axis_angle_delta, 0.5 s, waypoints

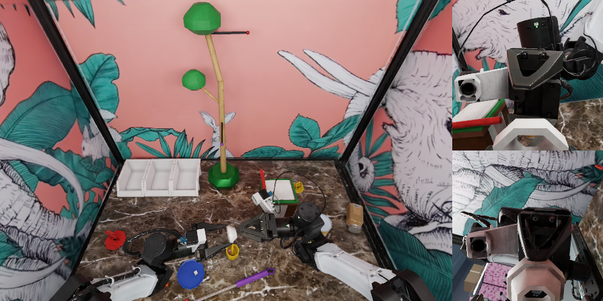R 245 -21 260, -6 100 3, 27 4 -96, 64. L 231 25 254, 18 -97 17, -94 -22 -26, 45. Camera -48 15 882, 70 1 -71, 0 -100 -1

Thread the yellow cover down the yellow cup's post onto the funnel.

right position: 1.5 -11.2 2.9; rotation: -0.89 -0.17 -0.42 23.8; gripper: 6.4
left position: 1.5 1.4 -6.8; rotation: 0.81 0.49 0.32 33.1; gripper: 0.0
